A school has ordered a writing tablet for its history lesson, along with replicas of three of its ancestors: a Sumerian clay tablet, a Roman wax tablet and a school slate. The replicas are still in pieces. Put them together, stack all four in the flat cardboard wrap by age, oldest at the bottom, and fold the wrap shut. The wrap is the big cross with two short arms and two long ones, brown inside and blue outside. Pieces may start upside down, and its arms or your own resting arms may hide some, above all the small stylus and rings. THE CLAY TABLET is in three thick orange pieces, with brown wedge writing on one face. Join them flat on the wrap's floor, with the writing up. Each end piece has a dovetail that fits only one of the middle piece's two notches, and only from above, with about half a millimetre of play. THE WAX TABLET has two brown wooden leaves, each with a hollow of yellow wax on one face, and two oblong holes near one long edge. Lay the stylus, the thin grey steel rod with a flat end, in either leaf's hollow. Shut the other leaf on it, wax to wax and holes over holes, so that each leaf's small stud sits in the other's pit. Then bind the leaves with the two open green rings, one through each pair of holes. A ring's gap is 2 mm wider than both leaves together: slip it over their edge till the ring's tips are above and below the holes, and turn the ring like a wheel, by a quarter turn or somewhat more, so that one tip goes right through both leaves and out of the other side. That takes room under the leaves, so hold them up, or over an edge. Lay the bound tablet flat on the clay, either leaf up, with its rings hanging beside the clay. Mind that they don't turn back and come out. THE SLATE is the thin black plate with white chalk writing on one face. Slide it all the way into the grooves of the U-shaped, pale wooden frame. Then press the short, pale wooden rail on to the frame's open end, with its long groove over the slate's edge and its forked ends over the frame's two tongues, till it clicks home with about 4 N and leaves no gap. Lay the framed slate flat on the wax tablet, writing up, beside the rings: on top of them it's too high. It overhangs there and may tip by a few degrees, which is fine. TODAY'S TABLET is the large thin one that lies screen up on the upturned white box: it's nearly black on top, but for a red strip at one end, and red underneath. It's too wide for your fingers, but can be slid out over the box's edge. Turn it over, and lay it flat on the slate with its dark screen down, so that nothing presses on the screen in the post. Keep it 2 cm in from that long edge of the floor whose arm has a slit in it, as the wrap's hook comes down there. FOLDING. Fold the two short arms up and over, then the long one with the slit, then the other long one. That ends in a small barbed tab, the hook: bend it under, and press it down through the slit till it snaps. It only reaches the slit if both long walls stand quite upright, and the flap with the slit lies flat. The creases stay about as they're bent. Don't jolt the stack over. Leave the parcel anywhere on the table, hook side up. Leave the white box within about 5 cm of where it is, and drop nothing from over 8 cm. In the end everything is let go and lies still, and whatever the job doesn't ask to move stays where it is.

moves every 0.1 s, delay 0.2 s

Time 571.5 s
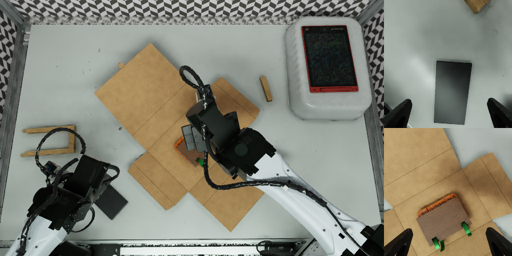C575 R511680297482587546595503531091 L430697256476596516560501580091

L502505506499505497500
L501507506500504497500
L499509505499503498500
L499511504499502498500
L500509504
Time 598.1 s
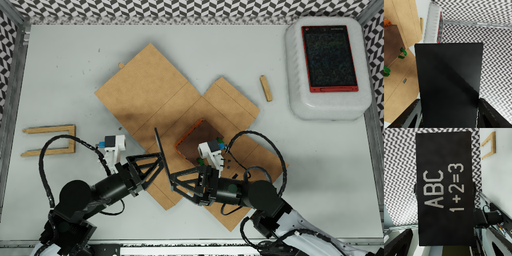C575 R489661258401497514495599484091 L486661271584512553506401513067

R500496502503501501500
R500497502503501501500
R500497502503501501500
R500497502503501501500
R500497502
R500497502
R500497502
R500497502
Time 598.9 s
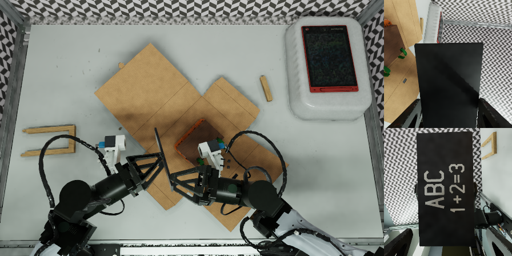C575 R489661258401496514494599485091 L486661271584512553506401513067

R500498502
R500498502
R500498501
R500497501
R501497502
R500497501
R500497501
R500497501
R500497501
R500497501
R500497501
R500497501
R501498501
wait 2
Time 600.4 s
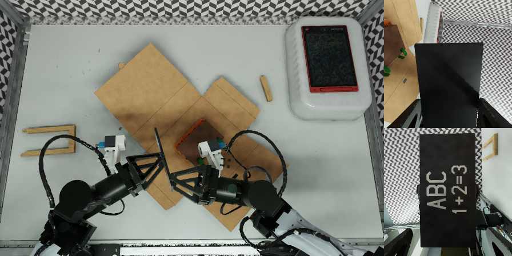C575 R489660259401496515494599486091 L486661271584512553506401513067

hold
hold
R501500500500500500462
R500500500500500500462
R500500499500500500479
R500500500500500500486
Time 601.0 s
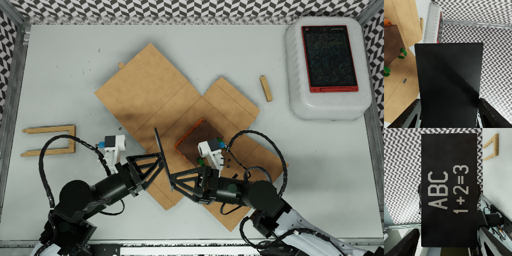C575 R489660259401495515493599487068 L486661271584512553506401513068

R501500500500500500486
R501500500500500500486
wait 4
L500500500500500500517
L500500501500500500517
L500500500500500500514
hold
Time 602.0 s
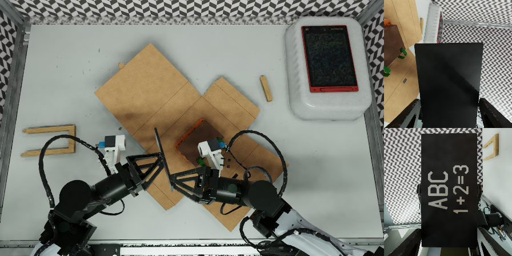C575 R489660259401495515493599487068 L486661271584512553506401513083

hold
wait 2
L491500495
L485500491
L481500487
L487508489
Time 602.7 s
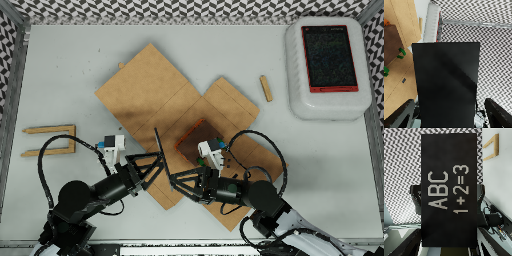C575 R489660259401495515493599487068 L484659271584510554504401511084

L490518490495502503500
L492523491493502503500
L491522491493501503500
L491519490494501503500
L492516491495501503500
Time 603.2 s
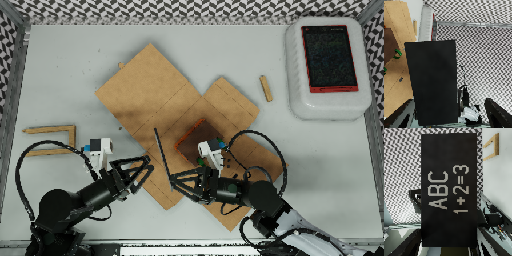C575 R489660259401495514493599487068 L479656268584508554503400509084

L492518492495501503500
L493519493494501503500
L494519494494501502500
L497519495494502502500
L499519496494502502500
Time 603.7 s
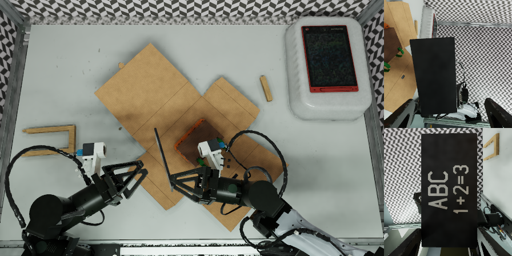C575 R489660259401495514493599487068 L476655265583507555504400508084

L500519497495501502500
L500518498495500502500
L499518499495500502500
L499516499495500502500
L499516499496500502500
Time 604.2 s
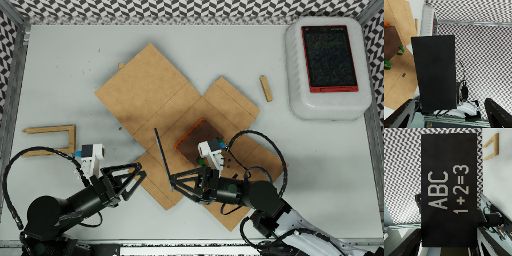C575 R489660258401495514494599487068 L475655265584508554504400508084

L499516499496500502500
L499515499496500502500
L499515499496500502500
L499515499496500502500
L499515499496500501500
L499515499496500501500
L499515499496500501500
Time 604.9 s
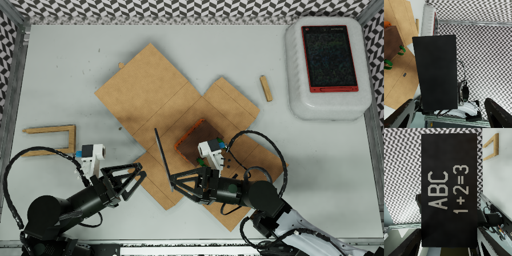C575 R489660258401495514494599487068 L475656264584508553504400509084

L499514499496500501500
L499514499496500501500
L500511499497500501500
L500509499497500501500
L500509500497500501500
L500509500497500501500
L500509500497500501500
L500509500497500501500
L500509500497500501500
L500509499
L500508499
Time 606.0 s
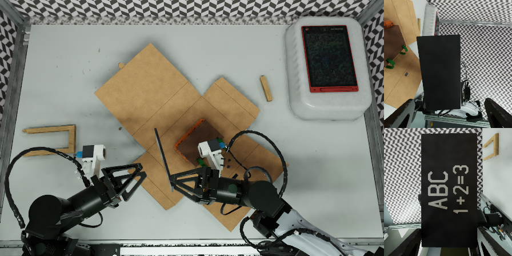C575 R489660258401495514494599487068 L475657264584509553505401510084

L500505499
L500503500
L500502500
L500502500
L500502500
L500502500
L500502500
L500502500
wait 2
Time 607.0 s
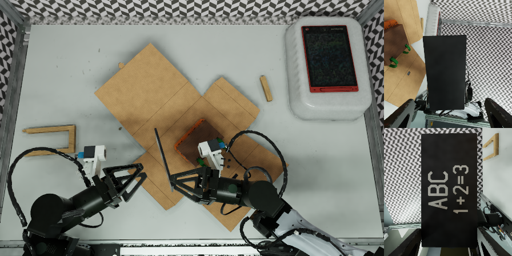C575 R489660258401495514494599487068 L475659264584511553505401512084

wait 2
L493500504497493502500
L486501508494487505500
L478501511492481508500
L472497513493477509500
L469500512493475511500
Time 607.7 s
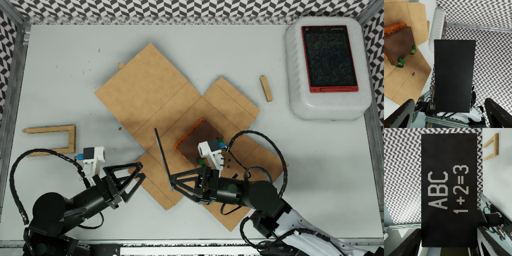C575 R489660258401495514494599487068 L473662266579518558508402520084

L468507509492475513500
L467514507490475514500
L465516507490475515500
L466517508490475516500
L467518510490475516500
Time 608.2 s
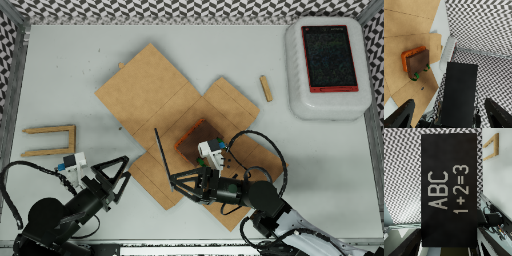C575 R489660258401495514494599487068 L463665268558535574515406532084

L469518513489476516500
L469519515488476515500
L471516517488477515500
L473512517489478514500
L474508517489478514505
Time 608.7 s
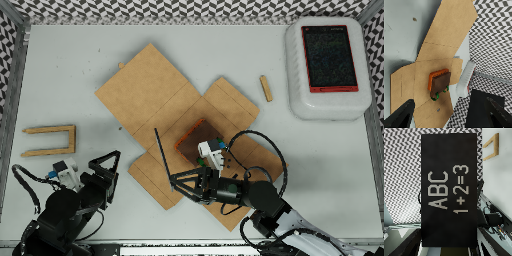C575 R489660258401495514494599487068 L455676271530557576523418552084

L475506517489478514505
L474505517489478515500
L473505516489479515500
L471505515488479516500
L470504513488479516500
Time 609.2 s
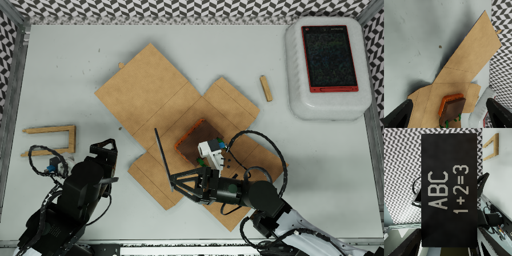C575 R489660258401495514494599487068 L448683278502575566524435572089

L469503513488480517500
L468504511488480518500
L466504510487481519500
L466503509487481519500
L464502508487481520500
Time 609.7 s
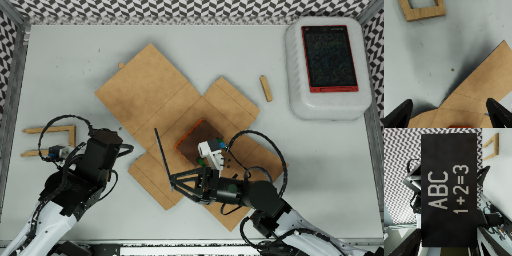C575 R489660258401495514494599487068 L441688285476584549518454587089

L464502506486482521500
L462502504485483522500
L462501503484484522500
L461500501483485523500
L460499500483486523500
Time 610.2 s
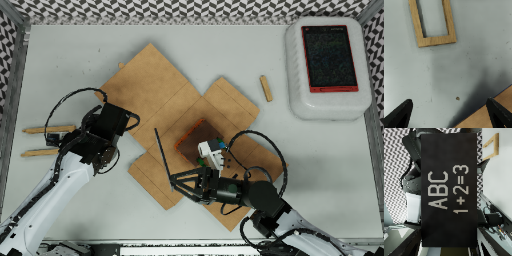C575 R489660258401495514494599487068 L432693291453584527507473596089

L460500498483487523500
L462499496484489521500
L467497495485491519500
L476493493489495515500
L481493493492497512500
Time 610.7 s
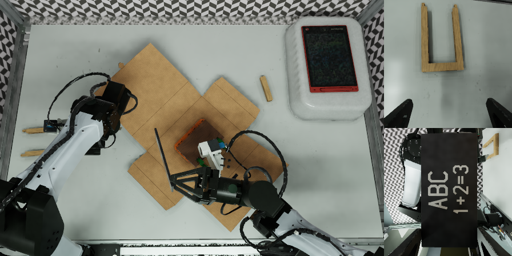C575 R489660258401495514494599487068 L421698295436577503494492599089

L483494492494499510500
L484497494494499510500
L484499494494499509500
L485501494494499509500
L486501495495500508500
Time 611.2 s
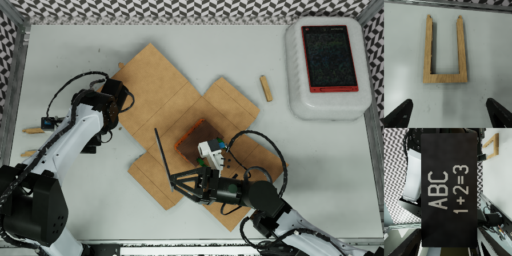C575 R489660258401495514494599487068 L417699295432574497492496600089

L486501495495500508500
L488500495495500508500
L489499494495500508500
L490497494495501507500
L491496494496501507500
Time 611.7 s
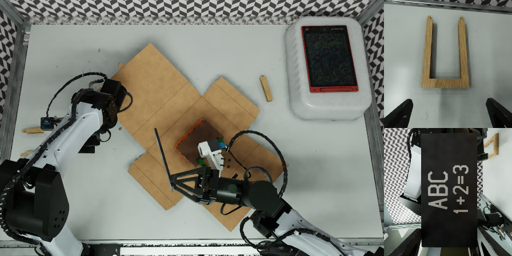C575 R489660258401495514494599487068 L415701295431573496490497599089

L491495494496501507500
L491495494495501507500
L491495494495501507500
L491495494495501507500
L491495494495501507500
L491495494495501507500
L491495494495501507500
L492495493495500506500
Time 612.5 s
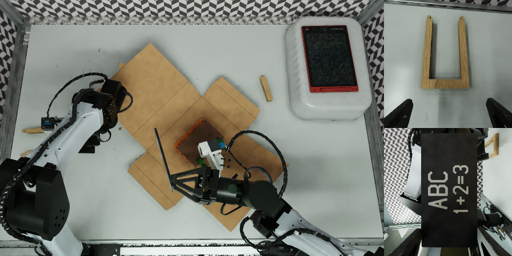C575 R489660258401495514494599487068 L415701295431572496490496599089

L494495494496500504500
L497496496498500503500
L498497498
L499497498
L500498498
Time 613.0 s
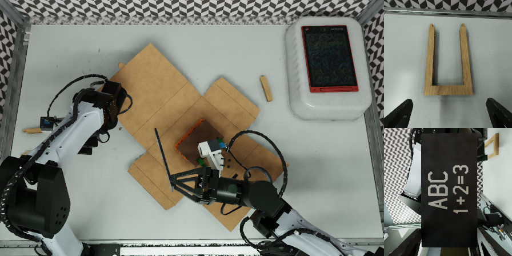C575 R489660258401495514494599487068 L413701294427569494491500600089

L500498498
L500498498
L500498498
L500498498
L500498498
L500498498
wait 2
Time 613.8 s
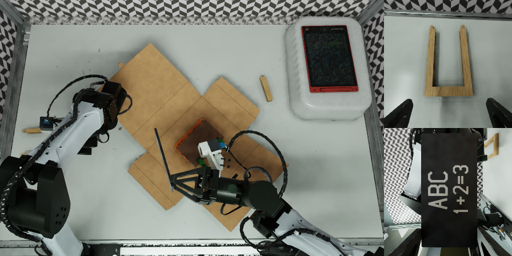C575 R489660258401495514494599487068 L413700293427568493491500600089

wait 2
L498505500
L495510500
L494513500
L495512501
L496512503
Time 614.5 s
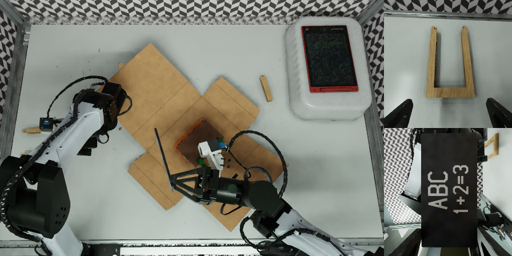C575 R489660258401495514494599487068 L412701292427567492490501600089

L496512503
L495513503
L495514502
L495514503
L496512503
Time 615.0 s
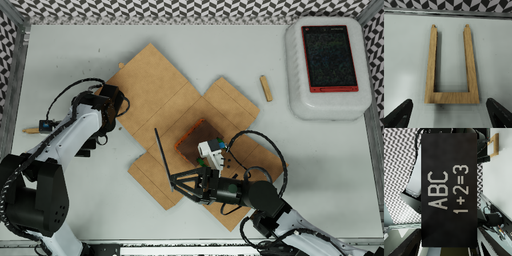C575 R489660258401495514494599487068 L410704292427568492490500599089

L497509503
L498506503
L499505502
L499504502
L499504502
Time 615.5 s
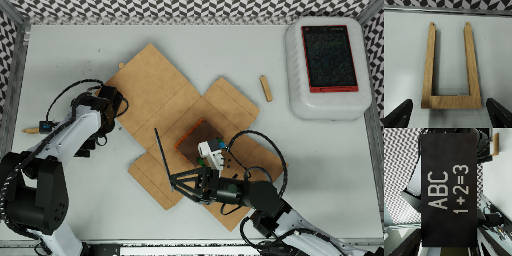C575 R489660258401495514494599487068 L410706293427568493490500600089

L499504502
L499503501
L499503501
L499503501
L499503501
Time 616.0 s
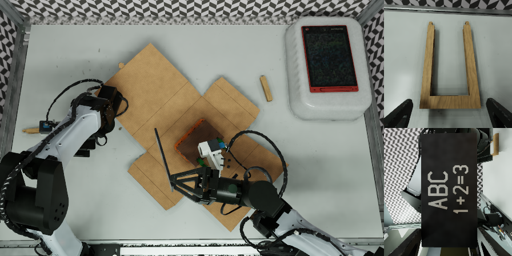C575 R489660258401495514494599487068 L410707293427568493491500600089

L499503501
L499503501
L500503500
L500502500
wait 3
L499504500
L497507500
L496510500
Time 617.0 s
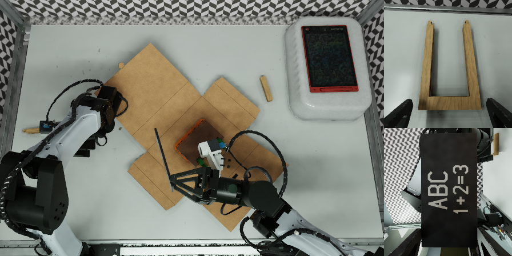C575 R489660258401495514494599487068 L409707293427568494491500600089

L496510501
L497509502
L497508502
L497507502
L498504502
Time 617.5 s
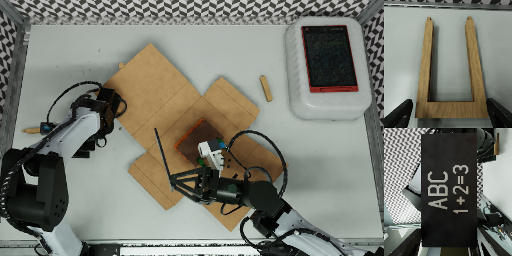C575 R489660258401495514494599487068 L408711292427568493491501600089

L499502502
hold
hold
hold
L500500500500500499480
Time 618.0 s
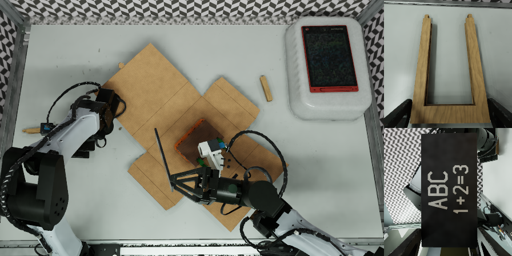C575 R489660258401495514494599487068 L407712293427568493491500600089

L500500500500499499480
L500500500500499499486
L501500500501500499486
L501500500501500499486
hold
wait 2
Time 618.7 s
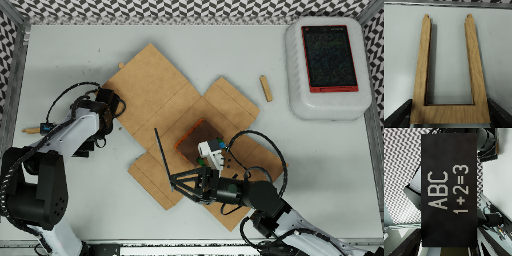C575 R489660258401495514494599487068 L407712293427568493491500600084

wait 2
R500498510506504497490
R500496520513507494490
R500492527519510491490
R501486533523512490490
R502486533525512488490 L501489500
R504489532524512487490 L501478500
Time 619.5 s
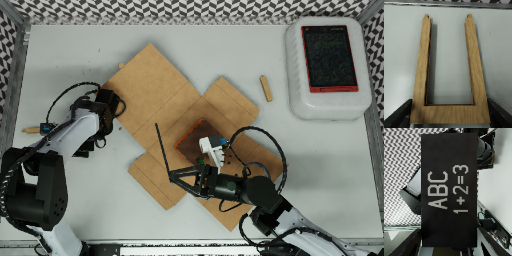C575 R489659264402499520499600500068 L407712293427568494492500600084

R505493530522511486490 L503463499500503499490
R506495527521510486490 L503450499500507500490
R505494523518508488490 L503448500501509501490
R506491523519508487490 L504454499500515502490
R508489524520508486490 L506463496499521503490
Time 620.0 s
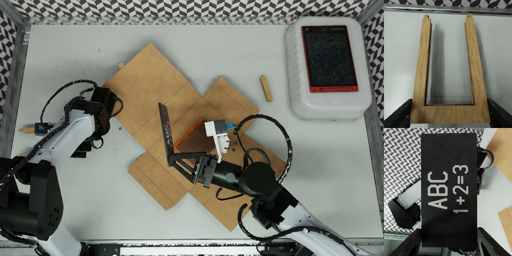C575 R490657273405506531515596525068 L407703292429570497494498600084

R510486526522509484490 L506470493498526505490
R512485526523509483490 L505473496500528506490
R513487525522508481490 L505473502503529508490
R514488524522508480490 L506473505505529509490
R516489523521507479490 L507473506506529511490
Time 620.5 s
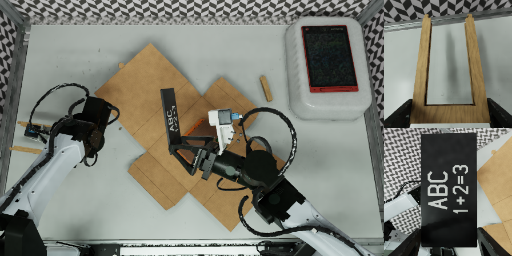C575 R492653281410513541533583545068 L410694286431571516521499598084

R517489521521507479490 L507473508507528512490
R518488520520506478490 L508473508508528513490
R519488519520506478490 L509472509509527513490
R520487517520505477490 L511471510510526513490
R521487516519504477490 L512470512512525513490
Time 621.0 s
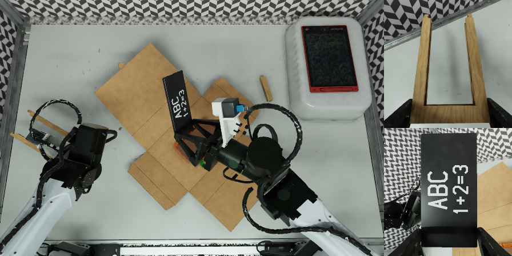C575 R498650289417522552554559560068 L413690282437565542555499583084

R522487514518504476490 L515470513513525514490
R523486513518503476490 L517470513513524513490
R524487511517503475490 L521467516514524513490
R525487511516503475490 L524466517515524511490
R526487509515502474490 L530465519516524510490
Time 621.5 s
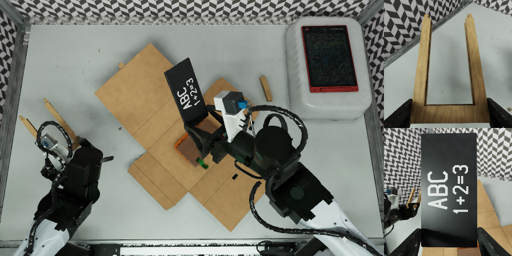C575 R505645294426531560567527569068 L418686282447553566579502561084

R527487508515501474490 L533464519516525509490
R528487506514501474490 L538462521517525508490
R528488504513500474490 L540460521517525506490
R529488502513500473490 L545459520518526505490
R530488501512499473490 L547457519518526504490
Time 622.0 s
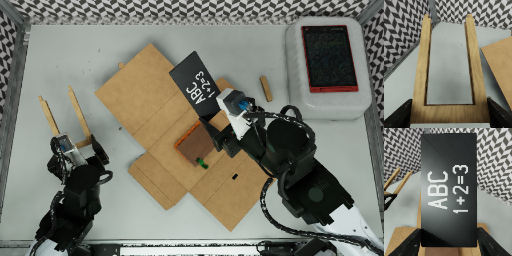C575 R513641297437539567571493570068 L429680286466540585594508534084

R530488499511499473490 L550458518518526504490
R530487498510499473490 L552457517518526503490
R522491498507499480490 L539464513515519502490
R523492497506498480490 L540466510515519502490
R525492497506498479490 L543466509515520501490
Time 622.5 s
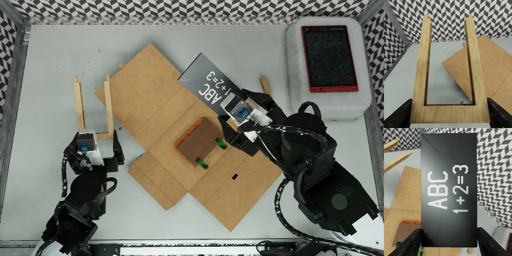C575 R523637297448546572562462569068 L445674290492529595599513505084

R521491497505499483490 L538470508514517500490
R522488495506498482490 L541470506514519501490
R524489493506498480490 L545468504516520501490
R521490495504499483490 L539469503514517500490
R523490493504498482490 L542470500515519500490
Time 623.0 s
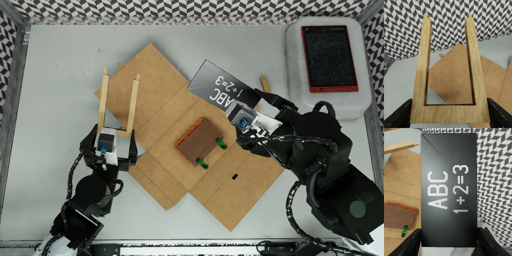C575 R530635296457551574549444567068 L457671292510522597597519485084

R525490492504497479490 L544469498516520500490
R522492493503498483490 L538471499515517499490
R524491491503497481490 L541473495515518500490
R526491489503497479490 L544472493517520500490
R521493491502498483490 L537473493515517499490
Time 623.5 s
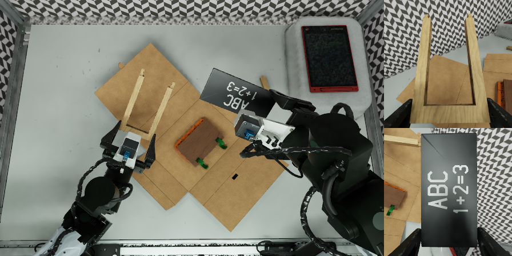C575 R537632294465555575532431565068 L470670292530517594591526467084

R523492489502497481490 L538475490516518500490
R526492487501496479490 L540474486518520500490
R531491485501495476490 L547477480520523501490
R533490482501494474490 L548479476521524502490
R534492479500493472490 L545478472523524502490
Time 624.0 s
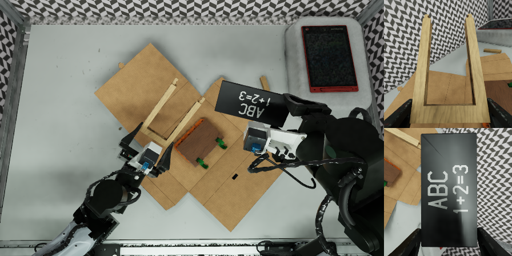C575 R545628291475559576511423563068 L484672288550512586578537449084

R533493478499493472490 L542475470524524501490
R524497483498495479490 L529473478520517498490
R522499484497495481490 L525473477520516497490
R521500485496496482490 L522474477519515496490
R521499485497496482490 L522478476518515497490
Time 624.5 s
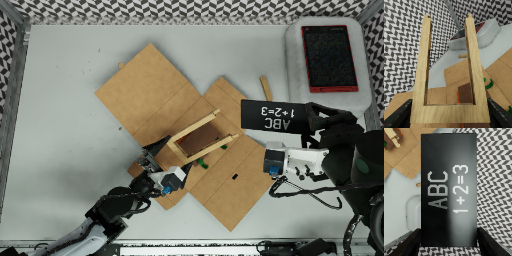C575 R555625284485563576483422561068 L496674279569506572559551438084

R516499488497498487490 L518478482515511496490
R513502487496495485490 L512475489513507494490
R511503487495493482490 L508474494510504493490
R509503489495493485490 L506476496508503493490
R503506493495495489490 L505478497507503493490
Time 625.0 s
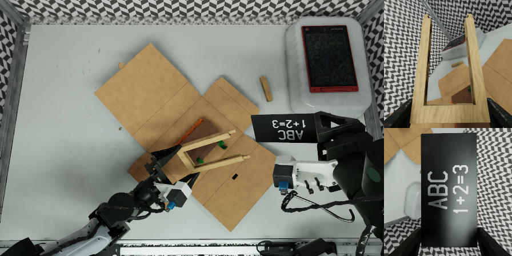C575 R560624280492566575465428560068 L501674274577502564551559437084

R498508498495496493490 L505479497506503494490
R494509500495497495490 L505480497506502494490
R493509502495497497490 L504481498506502494490
R492508501495498497490 L504481498506502494490
R493507501496498498490 L504481498506502494490
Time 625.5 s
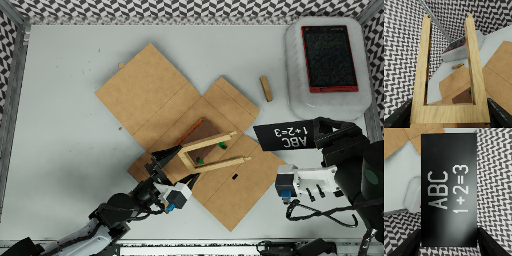C575 R560625279494569572455433560068 L501673273578501563550559437084

R495506500497499498490 L504481498505502494490
R498504500 L504482498505501494490
R499503500 L504483499505501494490
R500503500 L504484499505501495490
R500503500 L503485499504501495490
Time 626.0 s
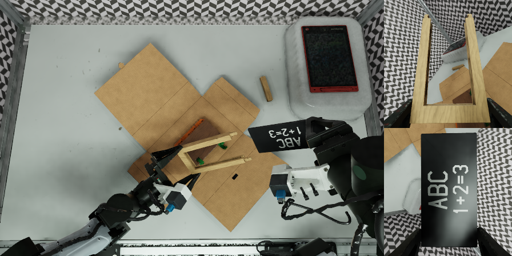C575 R558626280493570571453435560068 L501672273578499562550560438084

R500503500 L503484499504501495490
R500503500 L503484499504501495490
R500503500 L503484499504501495490
R500503500 L503484499504501495490
L503484499504501495490
L503485499504501496490
